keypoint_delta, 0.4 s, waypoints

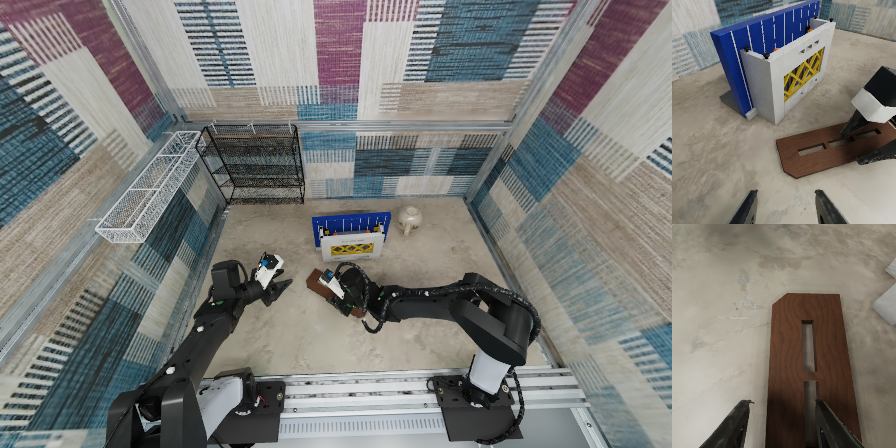R -21 758 316, -61 70 38, 53 -1 85, 46. L -169 667 335, 65 46 61, 68 1 -74, 42. Camera 799, -1 77 63, 100 1 0

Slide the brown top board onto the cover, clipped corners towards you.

R506518500497498495500498503 L501501499496500504501501497
